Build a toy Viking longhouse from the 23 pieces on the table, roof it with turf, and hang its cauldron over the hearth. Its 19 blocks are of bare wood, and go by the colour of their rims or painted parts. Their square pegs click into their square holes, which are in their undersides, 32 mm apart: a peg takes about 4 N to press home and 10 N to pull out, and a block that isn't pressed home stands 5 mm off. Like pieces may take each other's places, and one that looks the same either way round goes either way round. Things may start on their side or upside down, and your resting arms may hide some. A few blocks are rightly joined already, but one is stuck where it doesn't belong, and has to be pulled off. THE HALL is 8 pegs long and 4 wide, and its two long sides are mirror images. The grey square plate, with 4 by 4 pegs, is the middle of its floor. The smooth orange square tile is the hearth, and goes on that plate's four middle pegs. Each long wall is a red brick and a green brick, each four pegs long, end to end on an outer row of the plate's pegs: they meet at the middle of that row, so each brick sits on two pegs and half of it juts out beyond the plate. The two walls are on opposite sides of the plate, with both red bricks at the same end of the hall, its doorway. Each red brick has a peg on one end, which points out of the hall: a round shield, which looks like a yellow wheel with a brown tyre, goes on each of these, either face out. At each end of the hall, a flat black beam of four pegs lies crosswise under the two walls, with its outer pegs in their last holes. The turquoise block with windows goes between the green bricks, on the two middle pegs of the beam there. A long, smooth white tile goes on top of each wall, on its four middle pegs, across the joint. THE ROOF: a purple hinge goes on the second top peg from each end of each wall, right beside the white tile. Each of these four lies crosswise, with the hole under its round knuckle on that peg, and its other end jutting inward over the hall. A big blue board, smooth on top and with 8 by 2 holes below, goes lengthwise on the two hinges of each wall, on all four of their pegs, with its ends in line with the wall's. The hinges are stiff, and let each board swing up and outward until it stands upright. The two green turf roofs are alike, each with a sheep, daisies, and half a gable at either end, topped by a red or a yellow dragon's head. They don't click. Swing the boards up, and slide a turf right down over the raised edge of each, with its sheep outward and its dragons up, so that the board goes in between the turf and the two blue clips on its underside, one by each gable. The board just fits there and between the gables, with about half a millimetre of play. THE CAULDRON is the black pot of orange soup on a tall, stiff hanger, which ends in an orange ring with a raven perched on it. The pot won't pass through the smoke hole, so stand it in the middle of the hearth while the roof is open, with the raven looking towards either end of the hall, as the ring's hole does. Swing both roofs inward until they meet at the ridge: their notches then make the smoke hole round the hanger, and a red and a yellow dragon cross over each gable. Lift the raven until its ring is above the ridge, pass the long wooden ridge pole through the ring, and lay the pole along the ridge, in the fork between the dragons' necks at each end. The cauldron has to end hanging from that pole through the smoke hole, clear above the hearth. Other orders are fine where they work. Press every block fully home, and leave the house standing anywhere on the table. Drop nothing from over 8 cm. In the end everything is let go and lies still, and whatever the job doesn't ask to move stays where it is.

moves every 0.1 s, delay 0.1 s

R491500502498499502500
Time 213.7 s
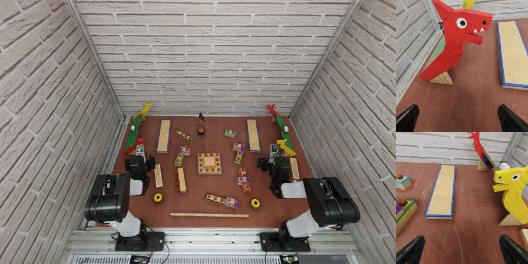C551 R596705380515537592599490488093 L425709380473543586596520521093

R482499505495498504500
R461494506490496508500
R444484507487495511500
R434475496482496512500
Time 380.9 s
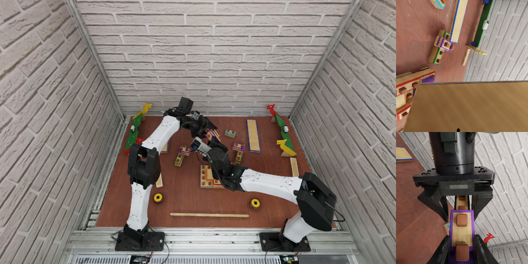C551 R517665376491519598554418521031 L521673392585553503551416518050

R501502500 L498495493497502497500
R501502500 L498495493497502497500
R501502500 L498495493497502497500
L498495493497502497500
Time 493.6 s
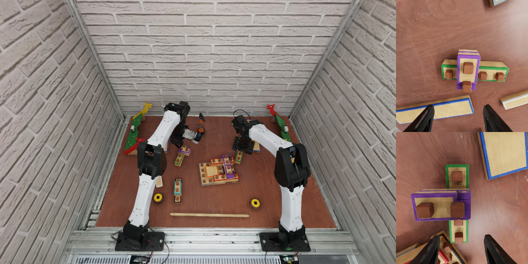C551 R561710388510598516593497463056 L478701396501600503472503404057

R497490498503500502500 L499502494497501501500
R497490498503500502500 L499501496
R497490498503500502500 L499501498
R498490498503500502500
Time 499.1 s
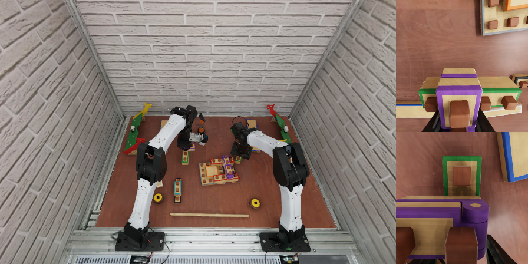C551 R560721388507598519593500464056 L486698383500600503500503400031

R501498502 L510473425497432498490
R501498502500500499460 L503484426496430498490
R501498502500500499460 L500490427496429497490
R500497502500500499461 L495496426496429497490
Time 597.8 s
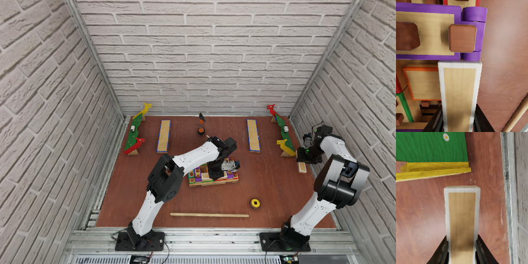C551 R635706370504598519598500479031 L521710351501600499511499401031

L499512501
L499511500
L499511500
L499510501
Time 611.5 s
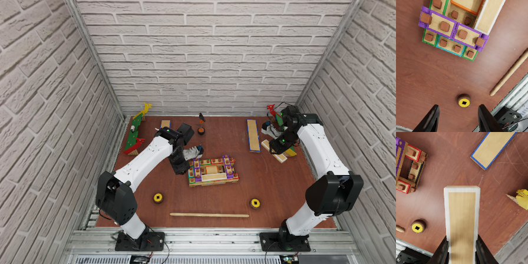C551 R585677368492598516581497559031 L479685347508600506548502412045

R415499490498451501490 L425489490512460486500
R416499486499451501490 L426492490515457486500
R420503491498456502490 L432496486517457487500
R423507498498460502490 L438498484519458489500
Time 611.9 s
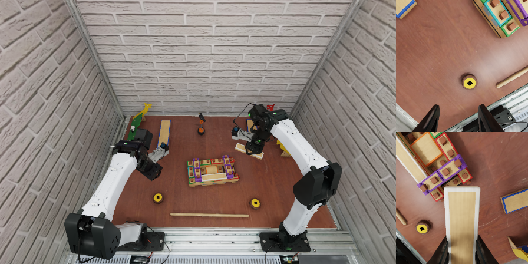C551 R557678367486599509541497591031 L450683342511597520583502444045

R427517511498467502490 L457499487517467491500
R430526517497472501490 L472498492515476494500
R437534517497476501490 L489496501511488496500
R443539513497479501490 L499496505508496497500
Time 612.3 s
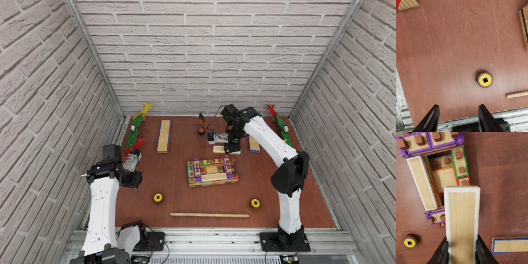C551 R533684373483598504508497600031 L434684335506594535598502479045

R460536503497485501490 L503496506507499497500
R472530500498489502490 L503496506506500498500
R485521498499493502490 L503497505506500498500
R491517498499496502490 L503496504506500499500
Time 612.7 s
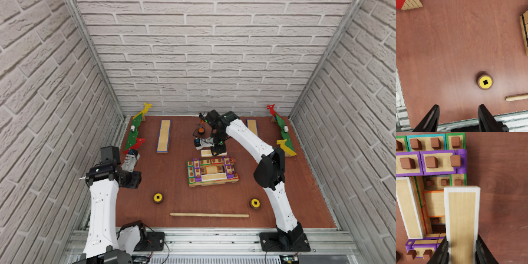C551 R521696376484599501494498600031 L433684335506593537598501481045

R494515496498497502490 L503496504505500499500
R495510495498497502490 L502496504505500499500
R495504495498497502490 L502496504505500499500
R495500495498498502490 L503495504505501499500
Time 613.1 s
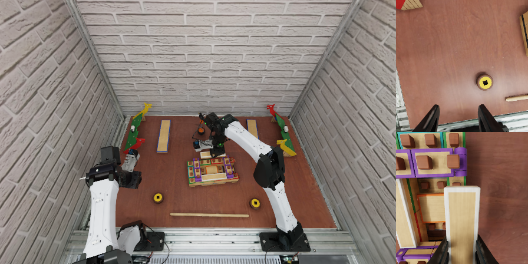C551 R520700377484599500492498600031 L433684335507593537598500482045

R496499494498498502490 L503495504505501499500
R496499494498498502490 L502495504505501499500
R496499494498498502490 L502496504505501499500
R496499494498498502490 L502496504505501499500
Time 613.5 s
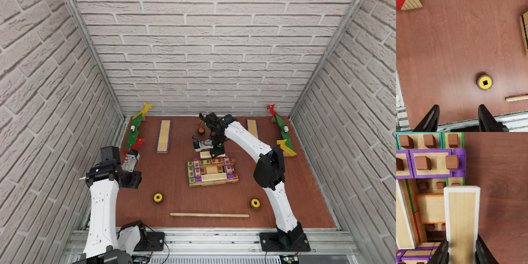C551 R520701377484599501492498600031 L433684335507593537598500482045

R496500493498498502490 L503495504505501499500
R497500494498498501490 L503496504505501499500
R498499494 L503496504505501499500
R497497494 L503495504505501499500
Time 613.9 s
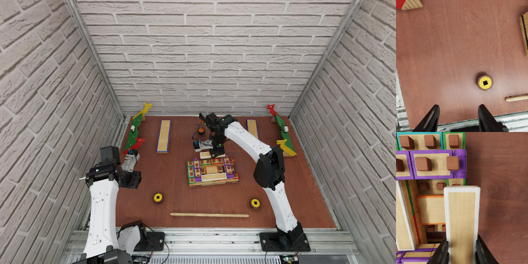C551 R520701377483599500492498600031 L433684335507593537598500482045

R497497494 L503496504505501499500
R497498494 L503496504505501499500
R497498494 L503496504505501499500
R498498495 L503496504505501499500
R498498495 L503496504505501499500
R498498495 L502496503505501500500
R498498495 L501497502504500500500
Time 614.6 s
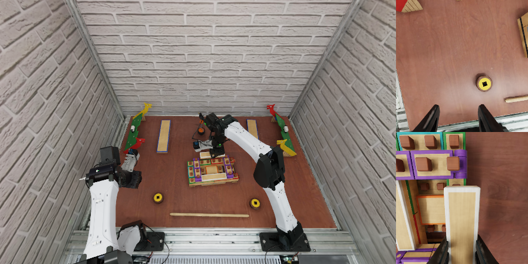C551 R519701377483599500492498600031 L434684336507592539598500481045

R498498495 L501498502
R498498495
R498498495
R499498497
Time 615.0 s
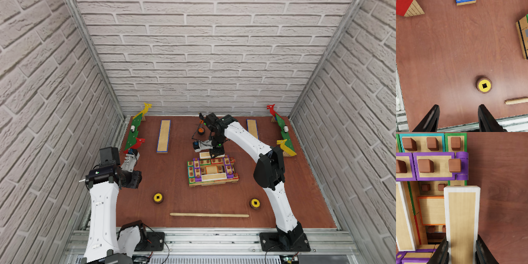C551 R519701377482598500491499600031 L434683336507591541598500481045

R500498498
R501498499
R501498499
R501498499
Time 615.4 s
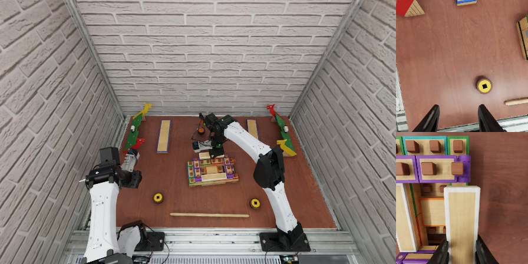C551 R518701376482598499490499600031 L434683337507591541598500482045

R501499499
R501500499
R501503498
R501506498
R501507497
R499504499
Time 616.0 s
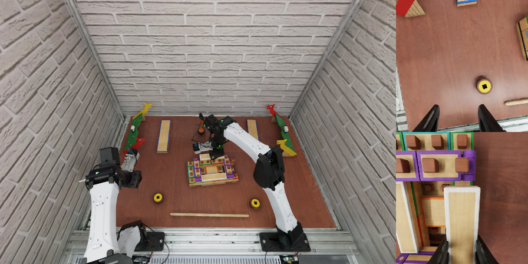C551 R519703375484599497490502599031 L434683337507591542598500482045

R498501501502500501490
R497497503503500502490
R497495503503500502490
R499495503
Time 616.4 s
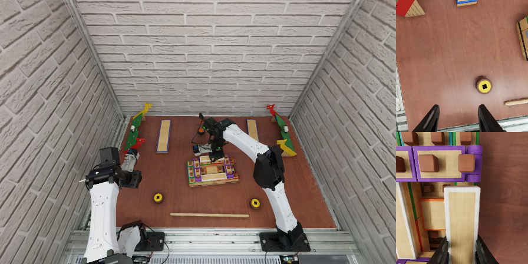C551 R519706374484599496490502599031 L434683337507591542598500482045

R499495502
R498495502
R499495502
R499495502
R499495502
R499495502
R499495502
R499495502
R499495502
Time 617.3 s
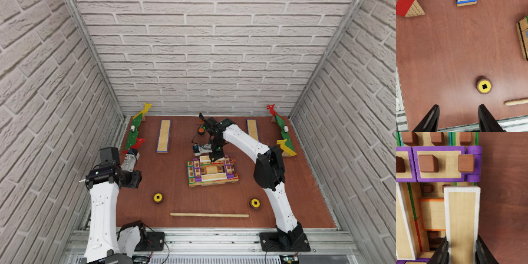C551 R519706374484599497490502599031 L434683337507591542598500482045

R499495502
R499496502
R500496501
R500496500
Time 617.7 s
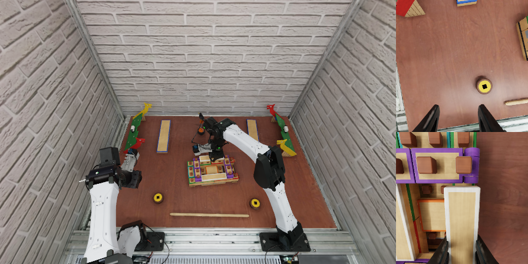C551 R519706375483599497490501599031 L434683337507591542598500482045

R500496500
R500496500
R501496500
R501496500
R500496500
R500496500
R500496500
R501495500
R501496500
R500496500
R500496500
R501496500
R501497500
R501497500
R501499501
R501500501501500499490
R501503501
R501506501
R501506501
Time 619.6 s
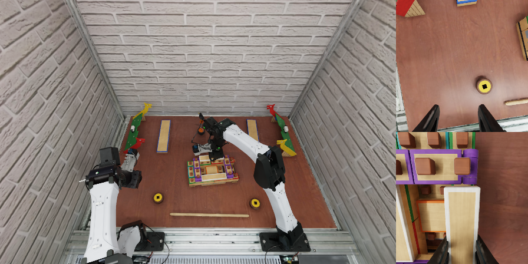C551 R518706375483598498490500599031 L434683337507591542598500482045

R501506502
R501507502
R502508501
R502507501
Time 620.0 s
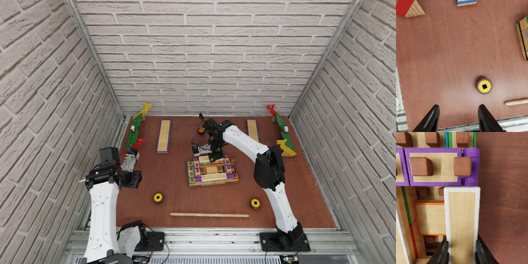C551 R518708375483598498490500599031 L434683337507591542598500482045

R502504502
R501502503
R502502502
R502501501
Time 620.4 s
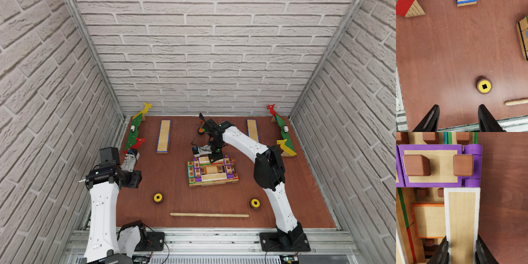C551 R518710375483598498490500599031 L434683337507591542598500482045

R502501501
R502501501
R502501501
R502501501
R502500501
R502500501
R502500501
R502500501
R502500501
R502500501
R502500501
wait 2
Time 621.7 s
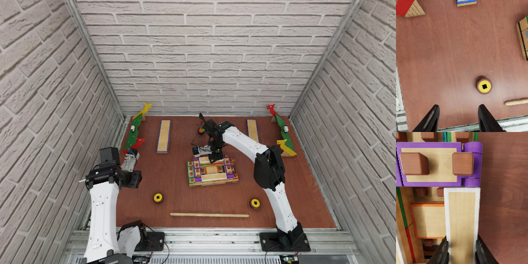C551 R518710375483599498490500599031 L434683337507591542598500482045

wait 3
R501501501
R501502501
R501503501
R501504501
R501504501
R501504500
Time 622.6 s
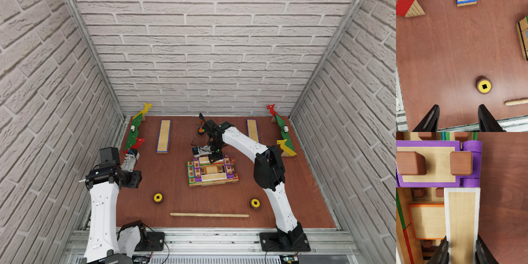C551 R518711375483599499489499599031 L434683337507591542598500482045

R501505500
R501506500
R501506500
R501506501
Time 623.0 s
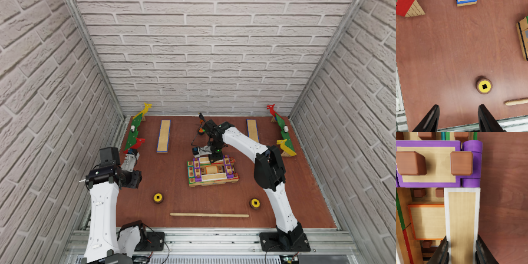C551 R518711375483599499489499599031 L434683337507591542598500482045

R501505501
R501504501
R501504501
R501504501
R501504501
R501504501
R501504501
R501504501
R501504501
R501504500
R500504500
R500504500
R500504500
R501504500
R500504500
R500504500
R500504500
R500503500
R500504500
R500504500
R500503500
R500504500
R500504499
R500503500
R500504499
R500505500
R501510498498500499490
R503515497498500498490
R507526492495500495490
R511535488492500493490
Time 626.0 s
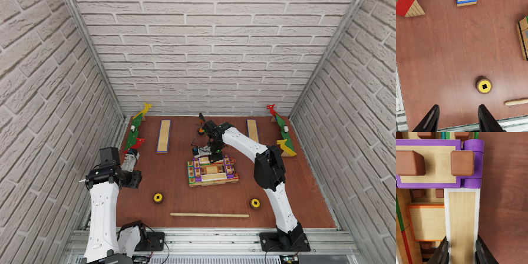C551 R518712375483599499489499599031 L434683337507591542598500482045

R516544484489500490490
R521555478486500487490
R525565473483500485490
R529574468481500482490
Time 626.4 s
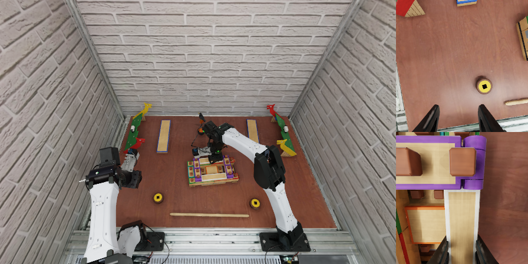C551 R518713375483599499489499599031 L434683337507591542598500482045

R531576466480500481490
R533577465479500480490
R532575466480500481490
R532575466480500481490
R534574466480500479490
R538576465480500477490
R541575464480500475490
R544574464480499474490
R544575464480499474490
R544574464480499474490
R541569466482500476490
R539565468483499477490
R533556473485500480490
R527548478487500484490
R520536483491500488490
R514526488493500492490
R508516492496500495490
R502506497498500498490
R501503499499500500490
R499499501500500501490
R499499501500500501515
R499499501500500500515
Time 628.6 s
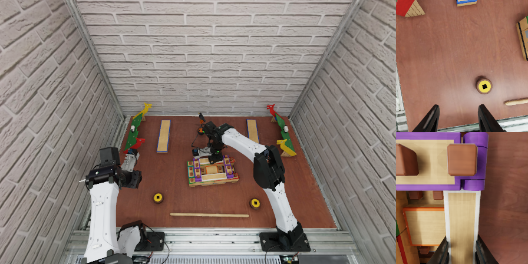C551 R518714375483599498489500599031 L434683337507591542598500482045

R500500500500500500514
hold
hold
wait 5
R499496500 L506507499495498498527
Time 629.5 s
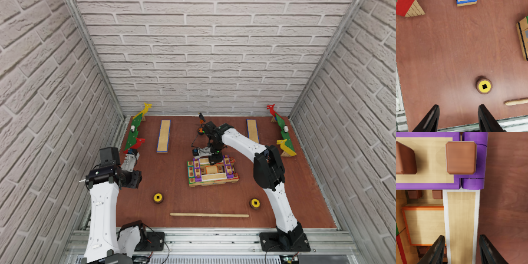C551 R519714375484599499489499599044 L434683337507591542598500482045

R500492500 L512514499491495496527
R501479501 L527532495480488494514
R503468500 L536547489471480494500
R516455498500504501500 L538556481468474499500
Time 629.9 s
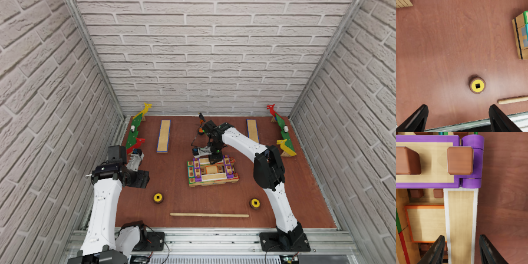C551 R518711376483599499489499599044 L440688336511594532598494484071

R530448494500508501500 L532557476469469506500
R551442485500515502500 L519547481479472510500
R564434479502520504500 L508538489487476510500
R572439467502523504500 L499526497495483508500
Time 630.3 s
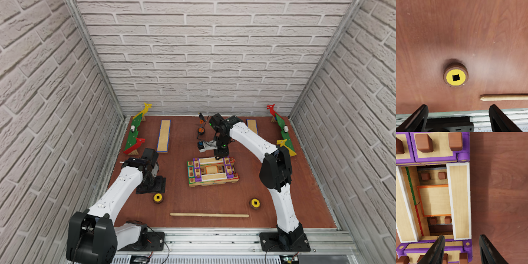C551 R528698375483599501498499600044 L453705329506600502600494503071

R572448462502525505500 L495519501499488506500
R570463458502528506500 L495513502500494504500
R570473457502531506500 L496509502500496503500
R572482461503538508500 L496506501500498503500
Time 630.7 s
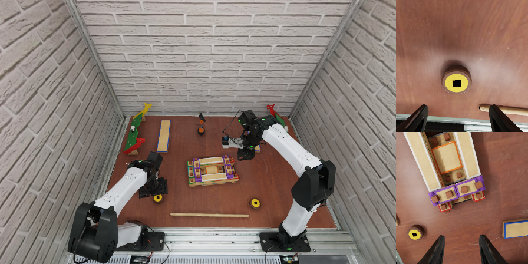C551 R553683363482598509524496597044 L453711329503600501599497514071

R573485467505544509500 L496505499499498503500
R573492468507551511500 L496504498498499503500
R571497467509555511500 L495503498498499504500
R562504464510556511500 L495503498498499504500
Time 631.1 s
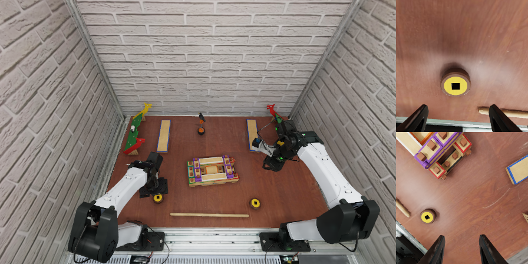C551 R580679349483596521567495574044 L454711330503600502599497515071

R555508464512555511500 L495503497498499503500
R537508474511543510500 L496503497498499503500
R525507484509533508500 L496503497498500503500
R510502498507518506500 L496503497498499503500
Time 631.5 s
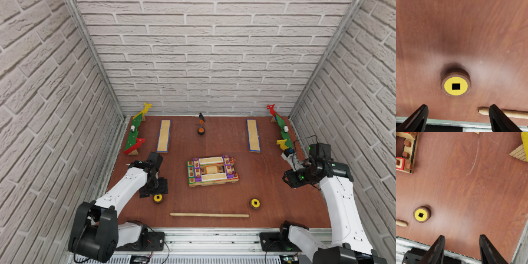C551 R599682335493593536596497528044 L453711330503600502599497515071

R503501504505509504500 L496503497498500503500
R500499507505504502500 L496503497498500503500
R499498506505502502500 L496503497498500503500
R499498505504502501500 L496503497498500503500
